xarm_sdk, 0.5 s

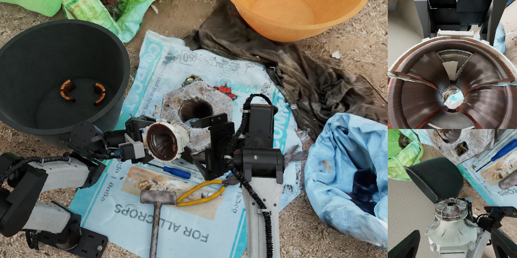R 247 -43 272, 24 77 -59, -67 -31 -68, 88. L 261 36 227, 37 -92 13, -66 -36 -66, 60. Camera -134 -162 1051, 46 15 -87, 32 -95 0
right.set_servo_cartesian([246.9, -43.0, 272.1, -130.9, 26.3, -38.2])
right.set_gripper_position(795)
left.set_servo_cartesian([261.4, 36.0, 227.3, -78.7, -47.5, -166.7])
left.set_gripper_position(541)

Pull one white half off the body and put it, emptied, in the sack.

right.set_servo_cartesian([267.7, -10.5, 251.7, -129.6, 24.9, -38.7])
right.set_gripper_position(793)
left.set_servo_cartesian([261.4, 35.8, 227.3, -78.7, -47.5, -166.7])
left.set_gripper_position(175)
